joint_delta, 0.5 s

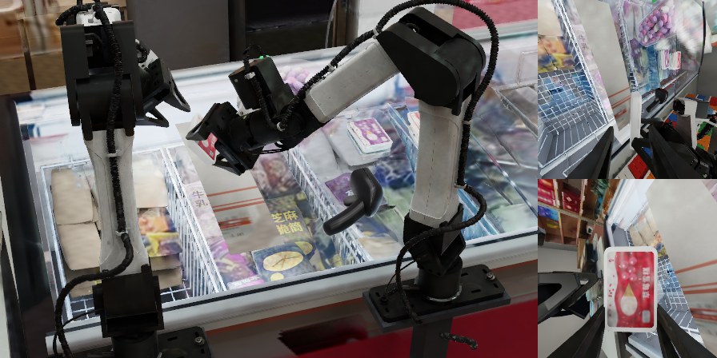R joints 38 92 45 12 0 70, 347 42 540, 65 52 -56, -21 -58 -78, 60. L joints -6 110 93 -58 39 -1, 401 80 582, 13 -65 -75, -22 -75 62, 44. Camera -874 312 1351, 78 -25 -58, -30 -95 0

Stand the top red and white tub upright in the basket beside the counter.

R500500500500500500498 L471493449572495480499
